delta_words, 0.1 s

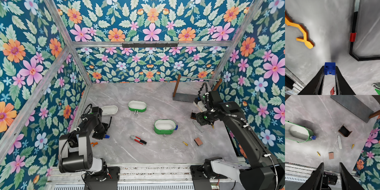R 338 681 362, -1 95 31, 94 -10 31, 38. L -267 845 330, 2 100 1, 19 -1 98, 24. Camera 888, -1 78 63, 100 1 0

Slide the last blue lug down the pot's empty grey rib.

R left 9 down 2 near 2 tipaway 5 ccw 6 tipright 6 L right 40 up 25 away 1 tipaway 1 cw 7 tipright 3 close 24
